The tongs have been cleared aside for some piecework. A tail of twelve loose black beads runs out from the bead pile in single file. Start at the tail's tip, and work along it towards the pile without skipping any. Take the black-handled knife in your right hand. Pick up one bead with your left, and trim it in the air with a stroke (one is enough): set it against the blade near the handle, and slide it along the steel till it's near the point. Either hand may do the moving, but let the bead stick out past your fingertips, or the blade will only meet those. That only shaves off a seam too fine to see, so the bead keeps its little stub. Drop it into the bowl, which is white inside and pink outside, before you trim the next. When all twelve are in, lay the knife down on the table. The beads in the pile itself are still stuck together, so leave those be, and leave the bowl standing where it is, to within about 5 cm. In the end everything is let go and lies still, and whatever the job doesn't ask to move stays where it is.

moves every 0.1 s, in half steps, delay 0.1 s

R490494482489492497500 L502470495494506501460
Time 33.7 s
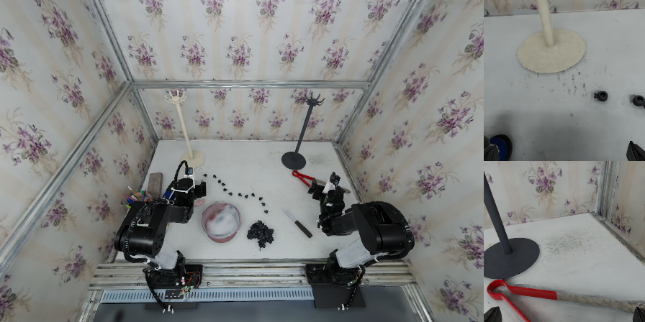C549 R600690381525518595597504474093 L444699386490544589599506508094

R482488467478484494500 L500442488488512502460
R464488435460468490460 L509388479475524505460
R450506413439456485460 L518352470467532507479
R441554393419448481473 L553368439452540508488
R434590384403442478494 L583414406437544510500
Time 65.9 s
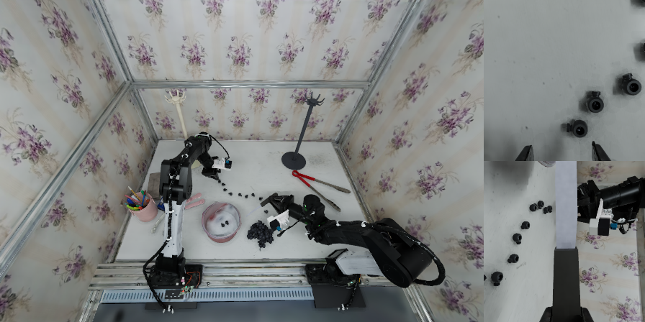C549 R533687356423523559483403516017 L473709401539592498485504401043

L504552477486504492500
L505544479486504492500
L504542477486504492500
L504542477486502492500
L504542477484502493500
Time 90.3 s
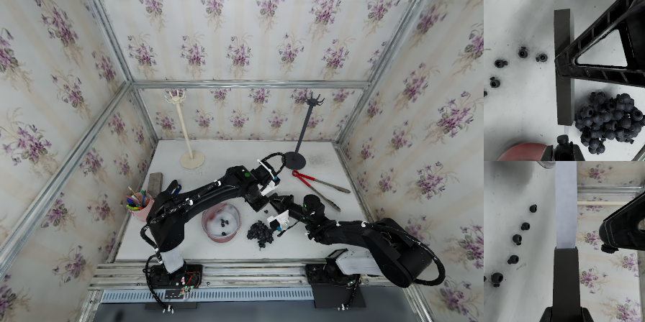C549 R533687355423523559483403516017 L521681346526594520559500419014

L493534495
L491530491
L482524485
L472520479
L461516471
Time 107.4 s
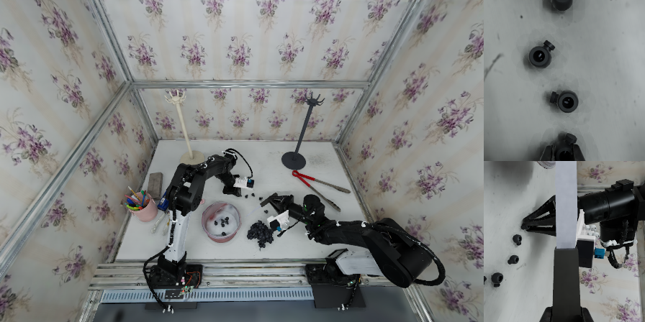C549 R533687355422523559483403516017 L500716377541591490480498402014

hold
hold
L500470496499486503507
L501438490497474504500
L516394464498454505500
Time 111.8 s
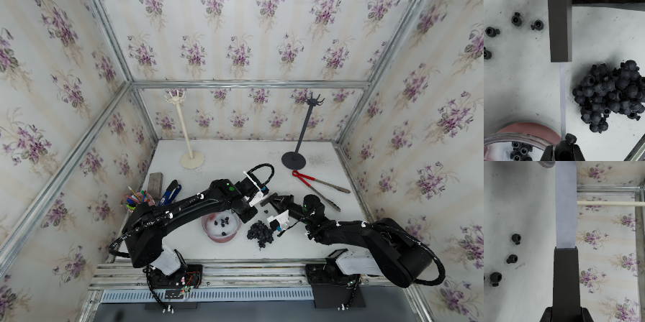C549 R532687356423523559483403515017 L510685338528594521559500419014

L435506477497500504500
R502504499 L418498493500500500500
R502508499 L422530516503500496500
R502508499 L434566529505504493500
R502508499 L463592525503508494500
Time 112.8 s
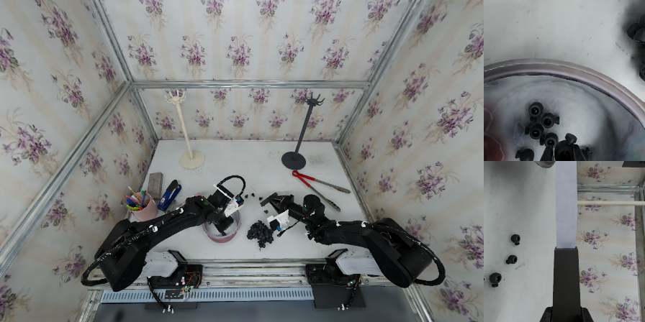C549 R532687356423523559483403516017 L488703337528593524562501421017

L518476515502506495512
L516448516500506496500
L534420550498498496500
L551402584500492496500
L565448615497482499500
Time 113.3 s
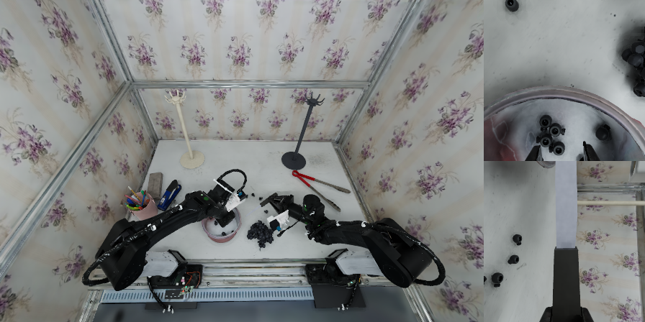C549 R532687356423523559483403516017 L492695343532591527561502421031

L565504626494474501500
L556564618492470502500
L551588613496468500500
L545580603503470496500
L547566597508472493500
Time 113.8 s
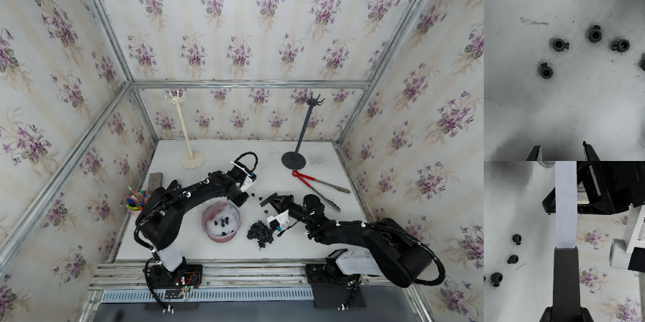C549 R532687356423523559483403516017 L504700363526593526572500430031

L535552576510480492500
L525550557510486492500
L515542540508492493500
L508540527504494495500
L502544517
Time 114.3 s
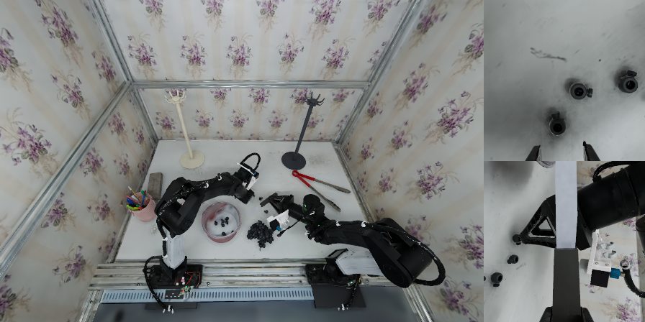C549 R532687356423523559483403516017 L510710373526591532578500437031

L498544513
L497538511
L497530511
L497524511
L496522509
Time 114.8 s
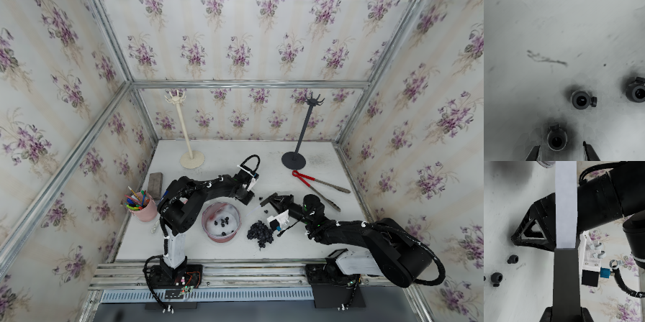C549 R532687356423523559483403516017 L510713373526591533578500437031

L493524508
L492524507
L494520506
L497510504
hold
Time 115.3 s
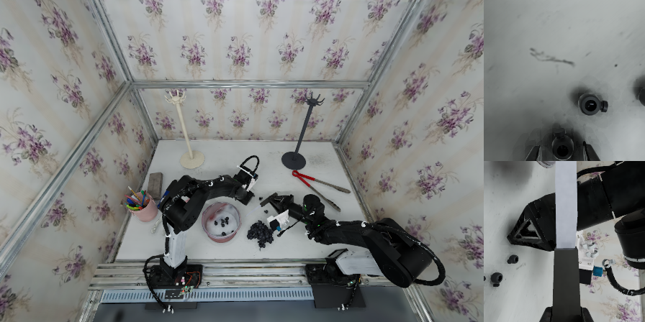C549 R532687356423523559483403516017 L509716374525591532579500438031

hold
hold
L500500500502500499479
L500500500502500499479
L500500500500500500487
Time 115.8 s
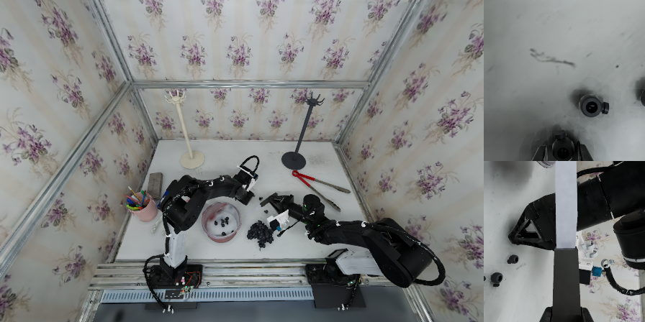C549 R532687356423523559483403516017 L509716374525591533579500438018

hold
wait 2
L499470498500500500507
L499440498
L503386489500502500500
L507334480502506499500
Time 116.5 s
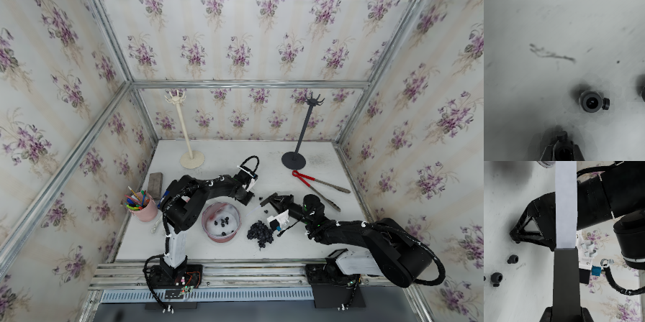C549 R532687356423523559483403516017 L509715374524592531579500438013

L515312444502516499500
L515324403496526505500
L517372365488534511500
L520408354484538516500
L525452372485534518500
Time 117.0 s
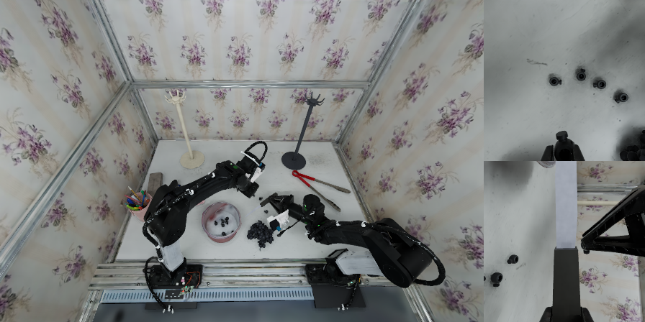C549 R532687356423523559483403516017 L514685364528591530572501431013

L531474391487530514500
L528488423491522509500
L523494446496516505500
L516494471498508501500
L510492485
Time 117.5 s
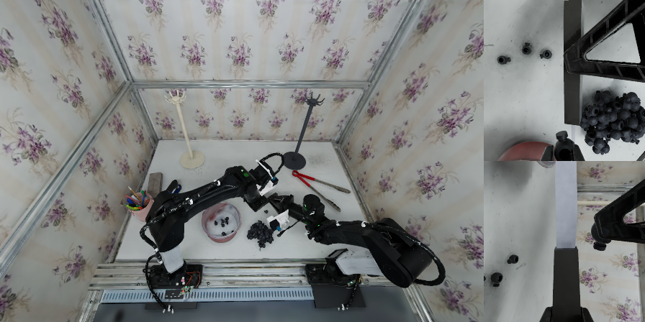C549 R532687356423523559483403516017 L520682347525595520560501420013

L507492492
L505492493
L503492494
L505492493
L503492494
L504492495
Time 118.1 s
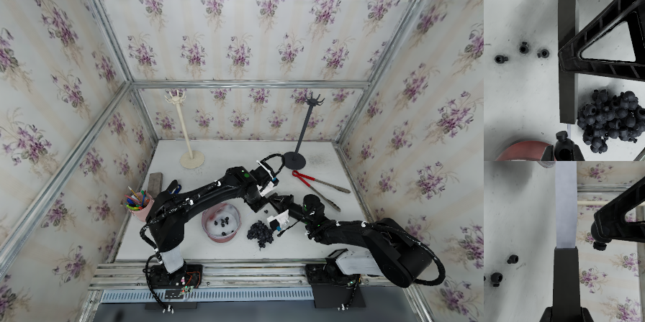C549 R532687356423523559483403516017 L520682346525595519560501420013

L504494498
L502496499
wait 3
L499508498
L496518497
L496524497
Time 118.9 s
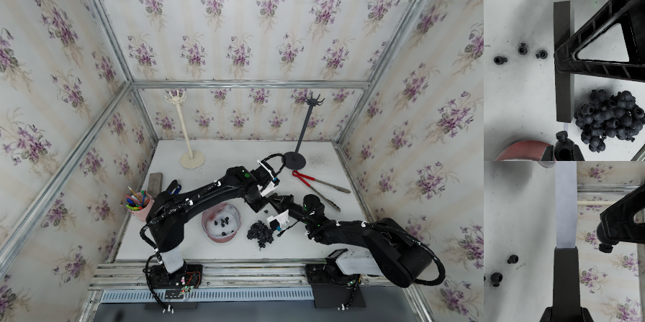C549 R532687356423523559483403516017 L520681346525595519559501420013

L495530498
L496522497
L496516497
L485512490
L476510481
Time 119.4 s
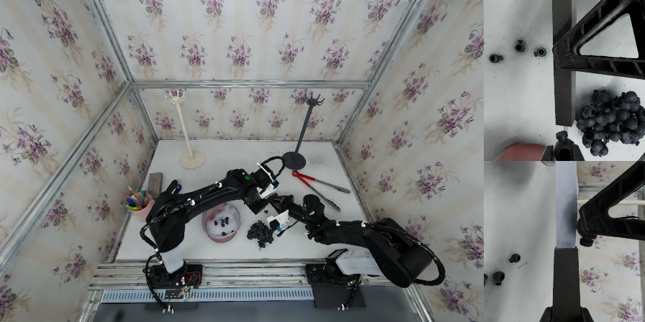C549 R533688356423524559482403517017 L520685346525595519560501420013

R499494498 L462508473
R499494498 L454508466
R500496500 L447510461
L446514459496502505500
L445516457496502505500
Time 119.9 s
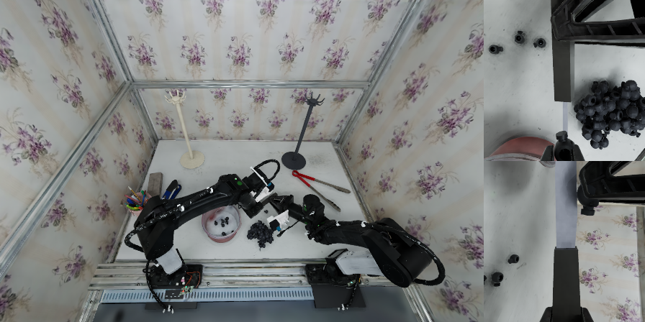C549 R532687356423524559482403515017 L515685342528594521559501420013

L444518456496502505500
L441518455496502505500
L441516455495500507500
R503504501 L431506465497500504500
R503504501 L417498473
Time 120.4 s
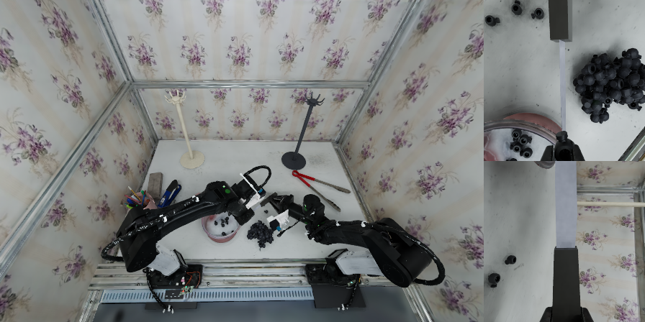C549 R532686356422522559484402515017 L505686335527594520559500419013

R502506499 L395510503501502497500
R501508497 L380522534503502494500
R501508497 L400560534504506495500
R501508497 L439584522505514493500
R501508497 L477584513507518492500
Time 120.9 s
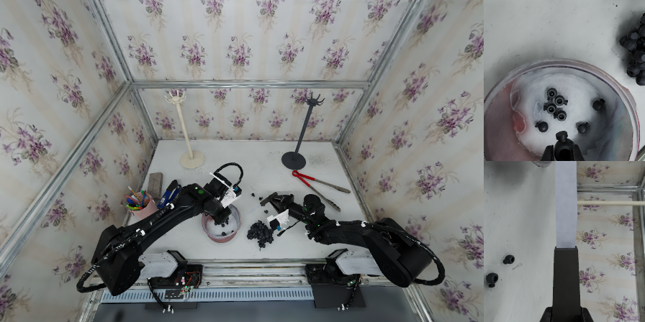C549 R532686356422522559484402515017 L484693338525594521564500423013

R501508497 L494572515509516488500
R501508497 L503544521513512486500
R501506497 L505534518511510487500
R501504497 L507520512509508491519
L507512508505506493519
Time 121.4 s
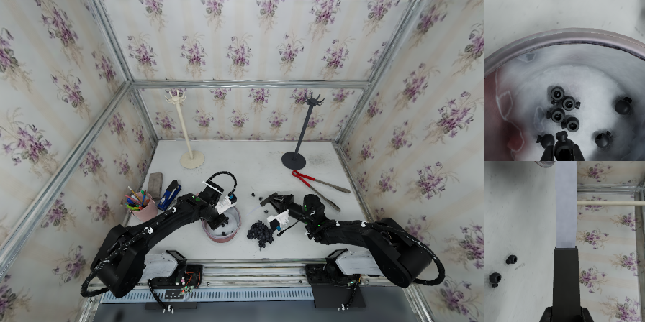C549 R532687356423523559483403516017 L481703339529593522561500421016

L509482509504504495513
L509456509
L535426535501500497500
L559408561501498497500
L583442584499492498500
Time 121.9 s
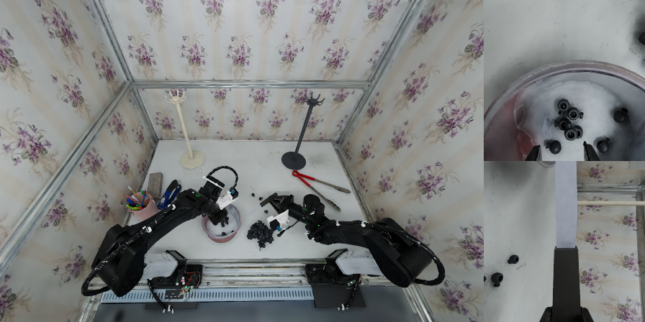C549 R533687356423523559483403516017 L485695344532591525560501420032

L592486593496486500500
L591536594495482503500
L593556602498480501500
L588564602504478498500
L586564601508480493500
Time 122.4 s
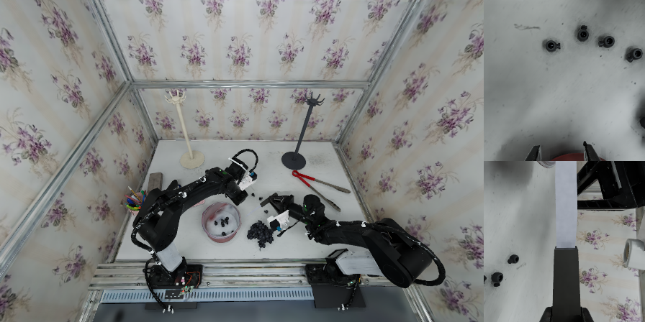C549 R533687355423523559483403516017 L505696363529593523565499424032

L572558586510482492500
L562552575510484492500
L541548553509488495500
L525548537509492495500
L512542521507496496500
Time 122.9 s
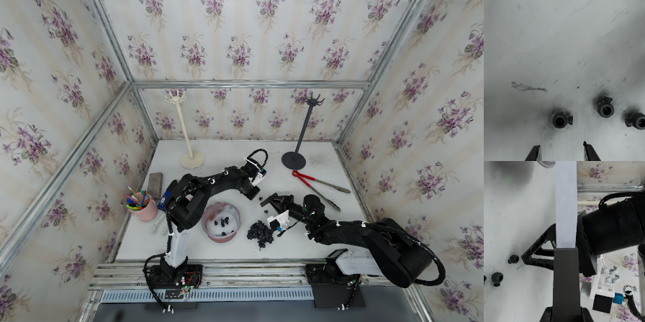C549 R533687355423523559483403516017 L517709376528592527571499430032

L505538513505498497500
L498540505
L496542502
L496536500
L495528498
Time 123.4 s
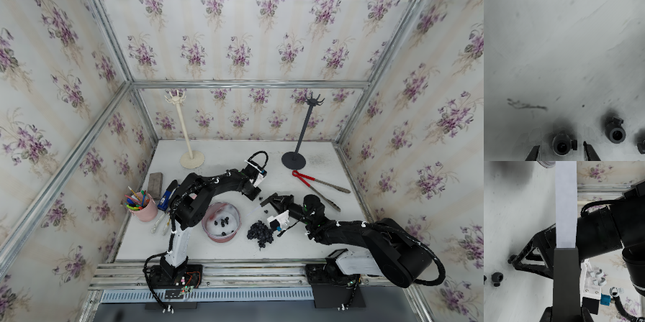C549 R533687355423523559483403516017 L519713378529591530572499430032

L495522498
L493520499
L492520498
L492522498
L492520498
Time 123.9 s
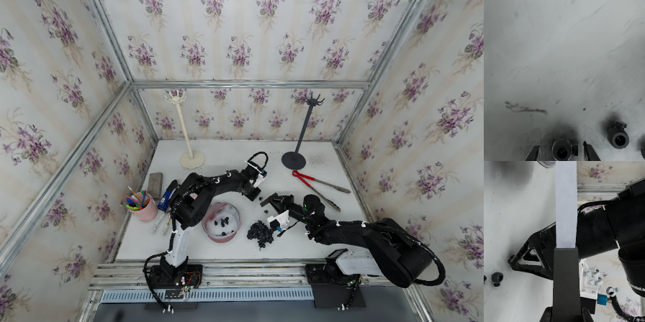C549 R533687355423523559483403516017 L519714378530591530572500430032

L495514498
L498504501
hold
hold
hold
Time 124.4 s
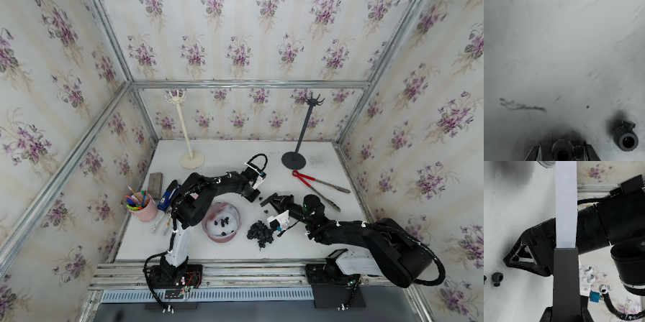C549 R533687355423523559483403516017 L518716377529591530572500430032

hold
L500498500500500500480
L500498500500500500480
L500498500500500500488
L500498500500500500494
L500498500500500500493
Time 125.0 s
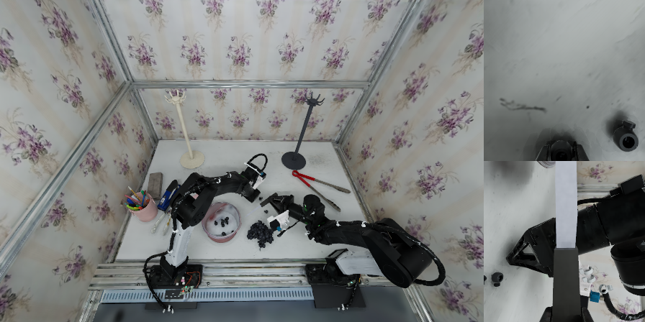C549 R533687355423523559483403516017 L518716377529591530572500430019

L500498500500500500493
L500468500500500500504
L500436500
L498382488
L495334475502504499490
L483318432500510500504
L471328390497516504500
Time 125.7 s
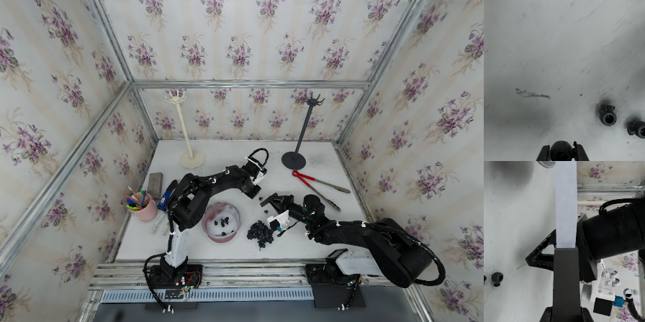C549 R533687355423523559483403516017 L518699376529591530571500430018

L466370359490520510500
L468402351485522515500
L490450373486518517500
L513478395487516514500
L521494431491510509500
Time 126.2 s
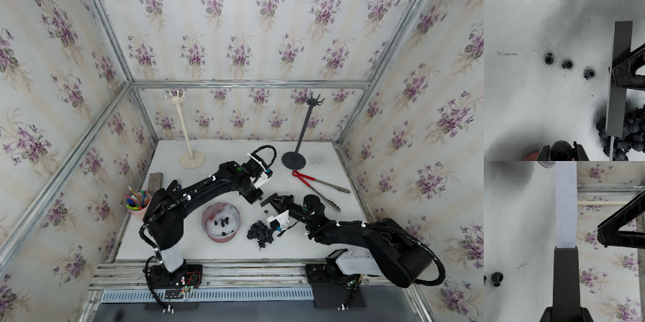C549 R533687355423523559483403516017 L517682353528594522562500421019

L522496456496504505500
L511494483
L503496496
L498494501
L498494501
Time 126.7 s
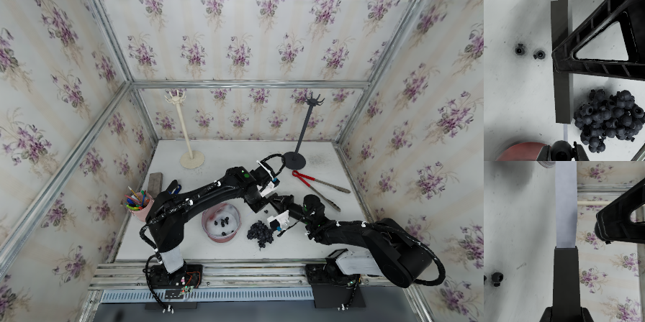C549 R533687355423523559483403516017 L520682346526595518558500419019

L500494500
L500494500
L500494500
L500494500
hold
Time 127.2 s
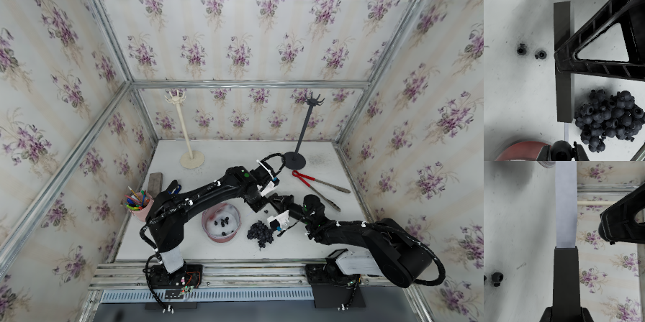C549 R533687355423523559483403516017 L520681346526595519559500419019

hold
hold
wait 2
L502510499500500500490
L504520498
L504528498
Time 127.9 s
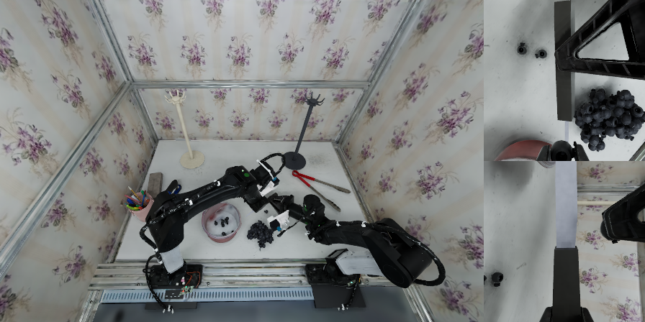C549 R533687355423523559483403516017 L520681346525595519559500419018

L503536496
L497534495
L497528495
L490520490
L480514484
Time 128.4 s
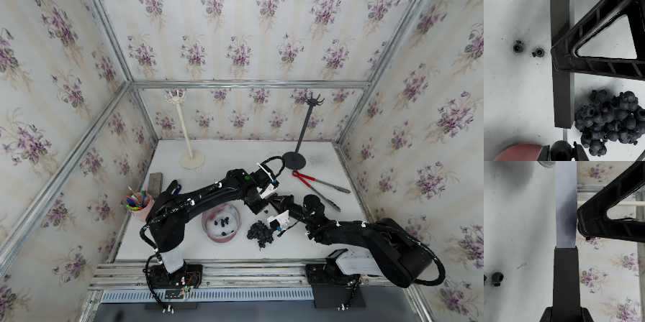C549 R533688356423524559482403516017 L520685345525595519559500419018

R498496501 L467512473
R496490502 L454506466
R497490504 L446506459
R497490504 L443508458
R497492504 L445510457
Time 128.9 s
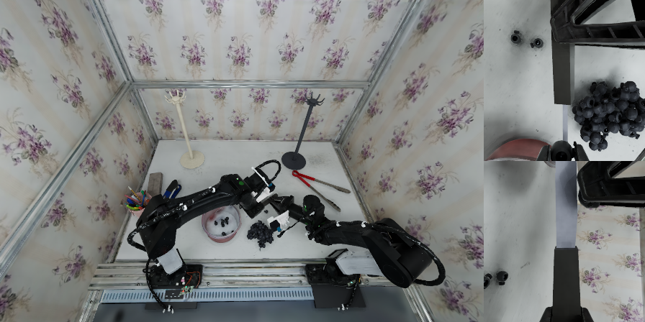C549 R533688355423524559482403516017 L515686341527594520559500419018

R497494504 L445512457
R497494504 L445512457
R499496503 L445510457
L422502466501500502490
L398494476502500499490
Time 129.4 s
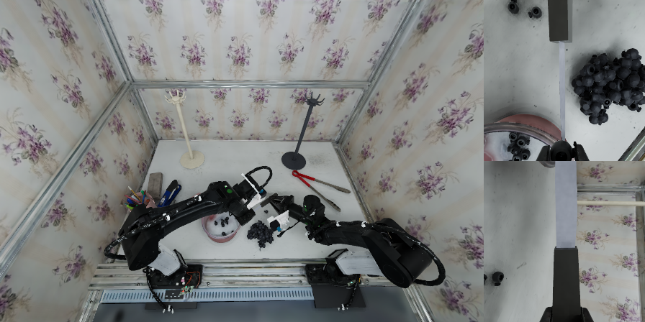C549 R533687355423523559483403515017 L507687335527594520559500419018

L386522497504502495490
R502508499 L388554516507504492490
R502508499 L423588513505510493490
R502508499 L462594510506514490490
R502508499 L499566510510516485490
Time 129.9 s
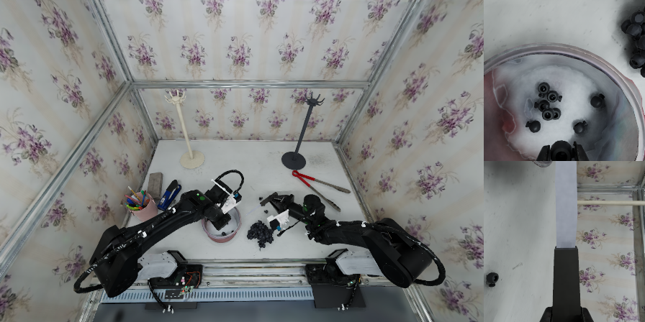C549 R532686356423522559484402515017 L484697335524595521564501423018

R501508497 L509542513513514482490
R514508483 L515516515512510484514
R526508468496500497490 L513502511509508488509
R530508463 L516470509506508490506
R528514459494498497490 L516444509504506491500
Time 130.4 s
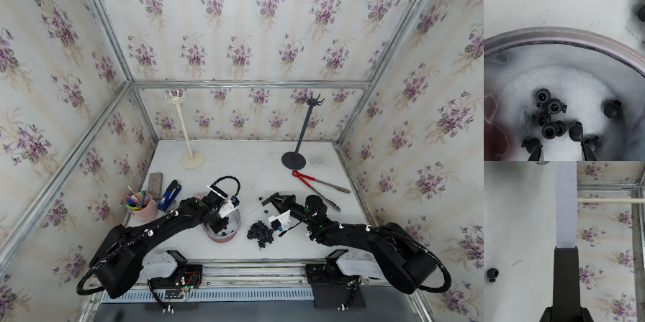C549 R535685354423521561485402514017 L484704336528593523561501421028

R516524471493498495490 L546416534502510492500
R509530479490498494490 L574400555503512494500
R505530484492496493490 L601438575500518496500
R502526487493496495490 L611484578496522497500
R502522487495496496490 L613534577496524500500
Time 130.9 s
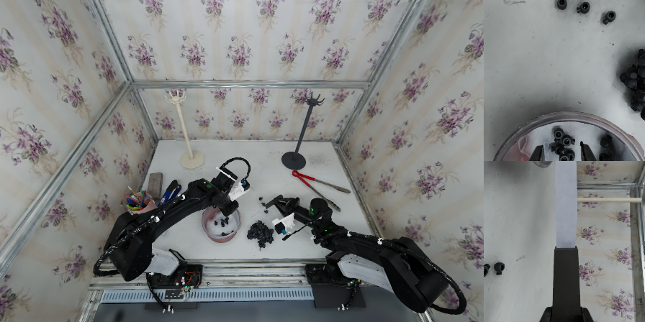C549 R537685352424522561484402516017 L499689351532591525557502418027

R500518488 L615552580496526497500
R501516490 L615556580502526492500
R501510493 L613554581505524488500
R500506496 L599550569507524487500
L588546556506522490500
